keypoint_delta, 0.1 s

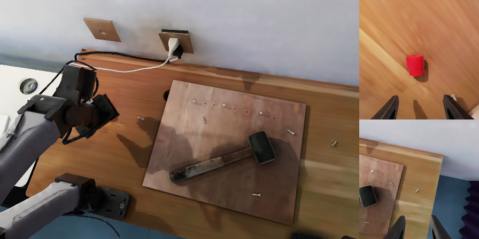R 351 463 149, 1 90 44, 100 -1 -2, 36. L -284 650 238, -2 96 29, 83 -15 54, 61. Camera 709, -10 94 32, 99 11 0

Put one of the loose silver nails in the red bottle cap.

R480529508489494506479492523 L508505493475469556471480549
